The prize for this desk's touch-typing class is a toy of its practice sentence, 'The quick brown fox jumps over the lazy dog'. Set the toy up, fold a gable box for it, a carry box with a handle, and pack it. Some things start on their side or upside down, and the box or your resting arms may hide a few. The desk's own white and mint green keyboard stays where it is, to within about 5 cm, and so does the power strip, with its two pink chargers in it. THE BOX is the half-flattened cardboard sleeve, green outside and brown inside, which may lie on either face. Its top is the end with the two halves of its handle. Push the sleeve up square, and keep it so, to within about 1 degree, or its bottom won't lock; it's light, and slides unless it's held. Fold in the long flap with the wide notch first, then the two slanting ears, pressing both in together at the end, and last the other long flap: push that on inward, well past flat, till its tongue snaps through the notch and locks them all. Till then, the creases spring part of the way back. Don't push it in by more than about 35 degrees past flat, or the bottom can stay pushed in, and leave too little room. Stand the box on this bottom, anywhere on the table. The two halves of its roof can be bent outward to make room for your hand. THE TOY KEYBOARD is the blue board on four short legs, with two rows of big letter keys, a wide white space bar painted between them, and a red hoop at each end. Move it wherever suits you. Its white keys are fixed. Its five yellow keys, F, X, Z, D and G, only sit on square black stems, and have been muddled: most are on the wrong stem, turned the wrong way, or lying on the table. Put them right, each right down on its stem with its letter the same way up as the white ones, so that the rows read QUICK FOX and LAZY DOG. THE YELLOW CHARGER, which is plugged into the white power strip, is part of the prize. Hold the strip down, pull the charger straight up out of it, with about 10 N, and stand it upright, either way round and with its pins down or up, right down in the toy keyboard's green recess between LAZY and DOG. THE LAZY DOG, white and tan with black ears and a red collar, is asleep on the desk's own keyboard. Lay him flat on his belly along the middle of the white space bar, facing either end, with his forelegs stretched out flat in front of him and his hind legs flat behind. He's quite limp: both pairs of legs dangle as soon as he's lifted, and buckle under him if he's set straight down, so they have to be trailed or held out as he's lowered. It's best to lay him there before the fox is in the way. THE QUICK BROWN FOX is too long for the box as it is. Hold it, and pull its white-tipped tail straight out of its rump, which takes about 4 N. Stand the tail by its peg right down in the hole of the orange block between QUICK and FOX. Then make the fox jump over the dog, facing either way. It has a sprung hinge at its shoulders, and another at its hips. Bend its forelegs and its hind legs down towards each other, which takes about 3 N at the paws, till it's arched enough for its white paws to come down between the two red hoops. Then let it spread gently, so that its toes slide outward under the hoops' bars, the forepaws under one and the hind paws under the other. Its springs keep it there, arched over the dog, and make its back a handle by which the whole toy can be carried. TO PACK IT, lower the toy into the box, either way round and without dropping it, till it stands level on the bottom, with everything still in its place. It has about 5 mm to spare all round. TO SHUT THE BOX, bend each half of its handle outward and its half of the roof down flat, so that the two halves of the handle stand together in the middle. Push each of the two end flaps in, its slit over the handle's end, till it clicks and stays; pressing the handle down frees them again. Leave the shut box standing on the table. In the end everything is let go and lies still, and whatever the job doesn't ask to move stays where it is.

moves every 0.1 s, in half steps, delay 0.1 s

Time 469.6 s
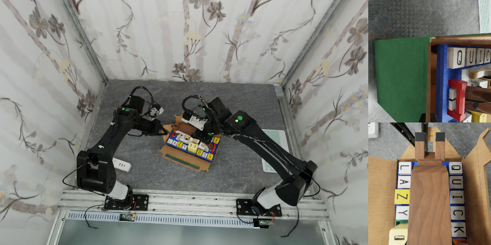C560 R512684343446581522540502591028 L480704351573569500566430473003

R490484504510496510490
R492486504510496510490
R492490502508496510490
R492490502508496508490
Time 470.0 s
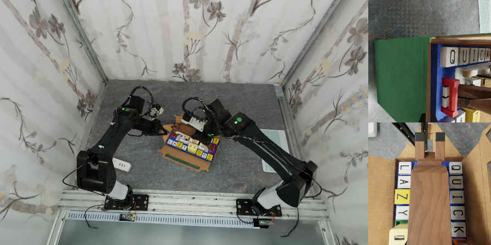C560 R512686343446581523540501592028 L480704352573569500566430473003

R492486504508496508490
R492480504508496510490
R492476504508496510490
R492476502508496510490
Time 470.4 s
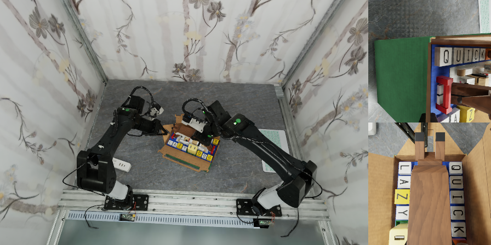C560 R512688343446581523540501592028 L480704352573569500566430473003

R492474502508496508490
R492474502508496508490
R492474502508496508490
R494474500508496508490
R492474502508496508490
R494500502508496508490
R494526502508496508490
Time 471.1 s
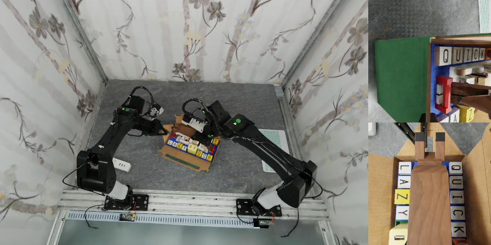C560 R512688343445580523540501592028 L480704352573569500566430473003

R494548502506496508490
R492554504506496508490
R490552510508496510490
R490546512510496510490
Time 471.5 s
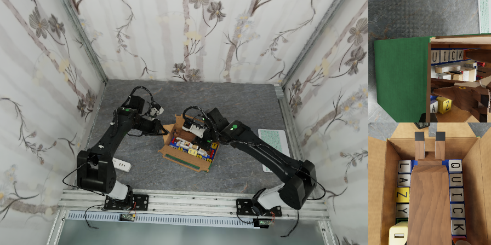C560 R512700342446581521539502592028 L481704351573568500566430473003

R490520512510496510490
R490514512510496510490
R490512512510496510490
R490520510508496510490
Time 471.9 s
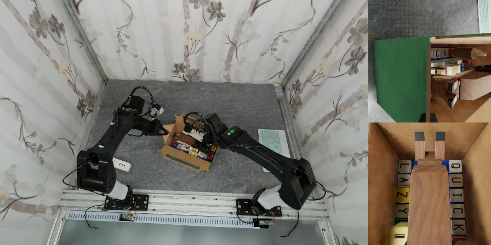C560 R513708342445581522539502592028 L481704351573568500566430473003

R490512508508496508490
R490508508506496508490
R490506508506496506490
R490508506506496506490
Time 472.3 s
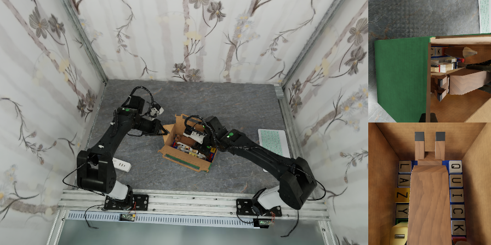C560 R513712342444580523539501592028 L480704352573569500566430473003

R490506506504496506490
R490508506504496506490
R490508506504496504490
R490512506504496504490
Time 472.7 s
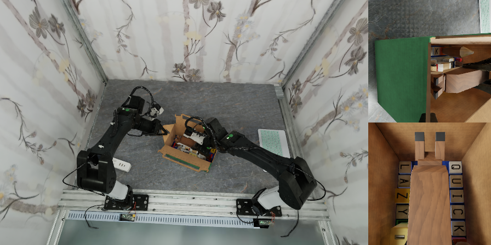C560 R513714342443579523539500592028 L480704352573569500566430473003

R490510506
R490508506
R492506504
R492506504
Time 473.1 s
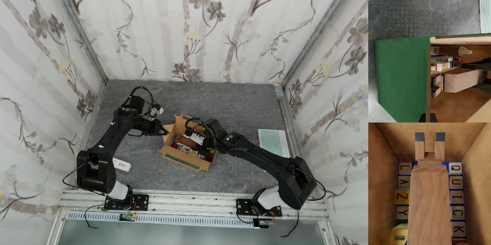C560 R513715343443578524539500592028 L480704352573569500566430473003

R494506504
R494506504
R494506504
R494506504
R494506504
R494506504
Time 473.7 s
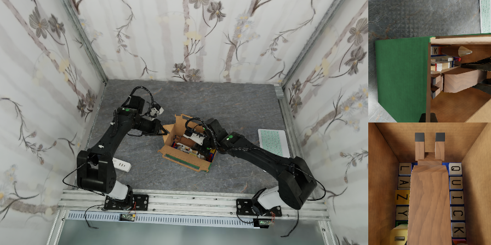C560 R512715343442578524538500592028 L480704352573569500566430473003

R494504502
R498504500
R500504498
R500504498
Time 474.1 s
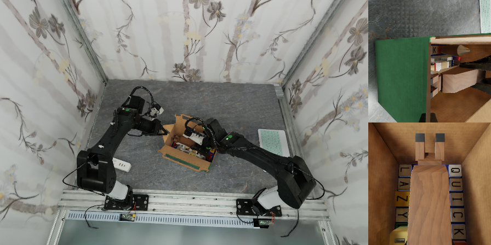C560 R512715343441577524537499593028 L480704352572569500566430473003

R500504498
R500504498
R500504498
R500504498
R500504498
R502504498
R502504498
R502504496
R502504496
R502504498
R502504498
R502504498
R502504496
R502504496
R502510498
R502516496
R502514496
R504514496
R504512496
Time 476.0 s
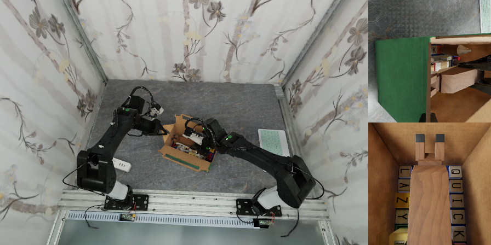C560 R511716344440577525537499593028 L480704352573569500566430473003

R504512496
R506512496
R506512496
R504512496
R504512496
R506512496
R506512496
R506512496
R506512496
R506512496
R506512496
R506512496
R506512496
R506512494
R506512494
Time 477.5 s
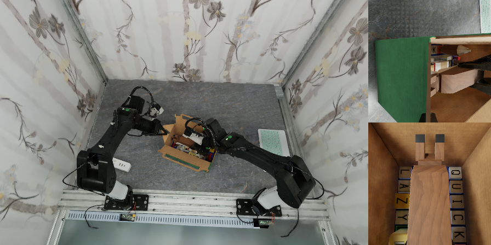C560 R511716344440576525537499593028 L480704352573569500566430473003

R506512496
R506512494
R506512494
R506512494
R506512494
R506512494
R506512494
R506510494
R504506498496502496517 L502500500500500498527
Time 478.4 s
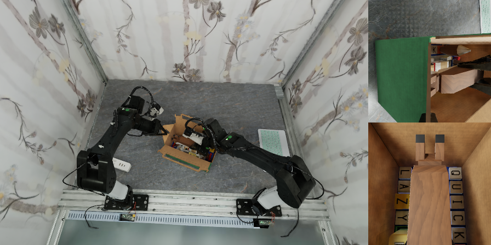C560 R511716344440576525537499593028 L480704352572569500566430473003

R500502500496502496517 L502500500500500498527
R500500500496502496515 L478482500500500500520
R500496500 L452466501
R500490502 L440458499502498506500
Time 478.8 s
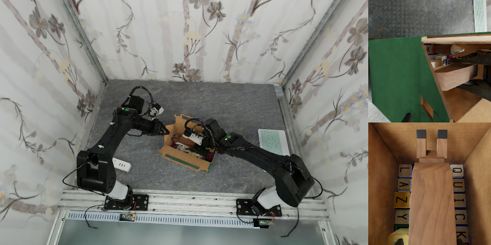C560 R511717344441577524537500593044 L480702352575566500564428473029

R504452502 L444454485512510508500
R508416500 L453456465518520510500
R510390498 L469460456526528510526
R516380492 L479460454534530507526
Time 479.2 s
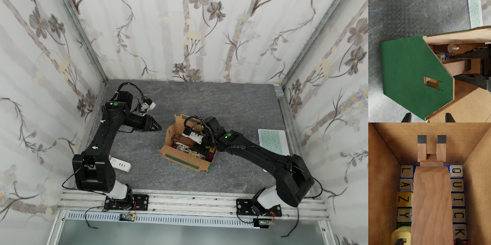C560 R511713344442578523537501593044 L472694352575566503563429468036

R522402486 L489472460530526508514
R526410478 L491478466530524508500
R530414474 L492484470530524508500
R530410472 L492486472528522508500
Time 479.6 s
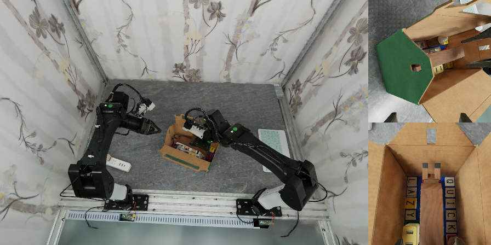C560 R511699343441577523537500593044 L471688347576565504558436450055

R532400470 L492486470530522508500
R535396467 L492488470530522508500
R535402467 L492490470530522510500
R546404475502502502512 L492494470528522510500
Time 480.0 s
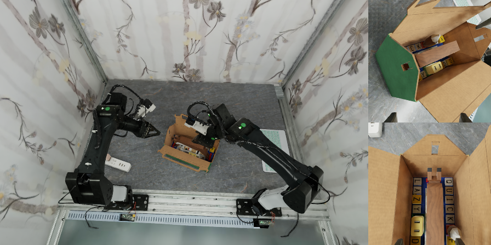C560 R514686341441577524537500593044 L471684344576565507553445435055

R556410483500500502512 L492498468528522510500
R560414489500500504507 L492500468526522510500
R566420493502498508500 L492502468528522510500
R572432493502496510500 L492502468528524510500
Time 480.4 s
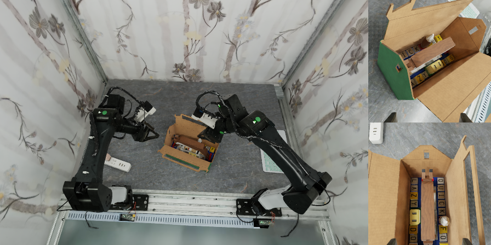C560 R520673342440576526539499592056 L471681341576564509546457422055

R570446491502494510500 L492504470526522510500
R570466491506494514500 L494504468528522510500
R570486491510494516500 L493504466530522510500
R562500489512494516500 L494506470526520510500
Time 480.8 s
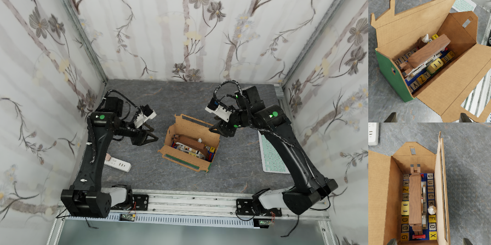C560 R532668345438573529542500591056 L471679337576564511538470412055

R538522499512494514500 L494506468530524510500
R512534510516492516500 L493508466534526509500
R498522508514492514500 L493510462538528511500
R494498508514494512500 L493506460540530511500
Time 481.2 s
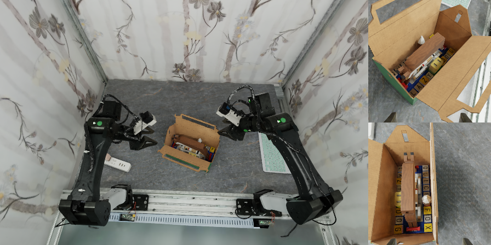C560 R540676345436571529542501591056 L471678333577563514528487405055

R492470504516494510500 L493508462542530511500
R494468500512496508500 L493512464542530511500
R498474494508498506500 L493516464542528513500
R498476492506498506500 L493514466542528513500
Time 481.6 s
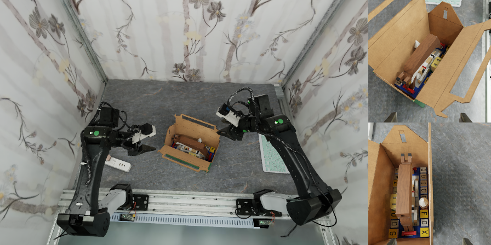C560 R540677347434568531541498591056 L471676327577561517515509402055

R498476492506498506500 L495516466542528513500
R498476492506498506500 L496520468544530513500
R498476492506498506500 L496522468544528513500
R498476492506498506500 L496522470544528513500
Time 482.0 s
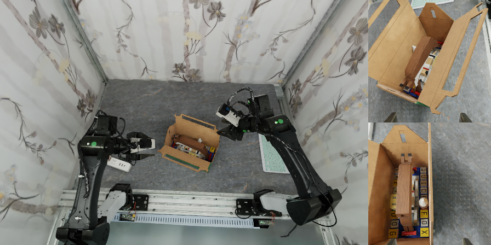C560 R540677347434568531541498591056 L471677322578559521501532405055

R498478494506498506500 L496522474546528513500
R500482496506498504500 L498524476546528513500
R500488500 L498528476546528515500
R500494502 L498528478544526515500
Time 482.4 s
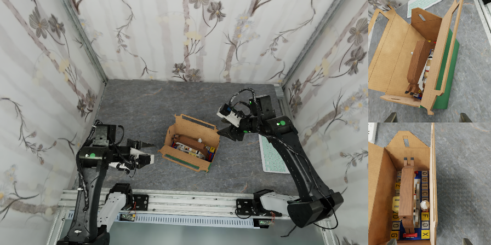C560 R539675346432566531540497592056 L471678317579557523487552416055

R502494502 L496524486534520513500
R502494502 L502524494524514512500
R502494502 L506526502516510510500
R502494502 L508530502512508508500
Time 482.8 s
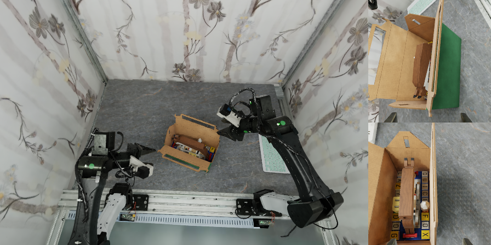C560 R539675346432566531540497592056 L472679313580555526478566428055

R502494502 L506528506512504510500
R500496502 L504530510510500510500
R500494502 L504528512510498512500
R500496502 L498526516506494512500
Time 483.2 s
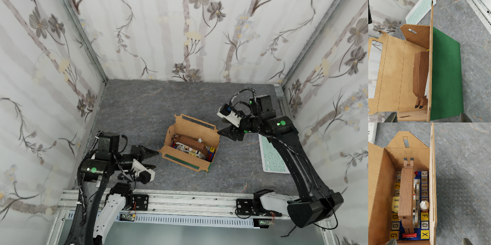C560 R539675346432566532540497592056 L474681311582553523473571435055

R500496502 L492522518504492512500
L490520518502490510500
L488522516500490510500
L488522514500490510500
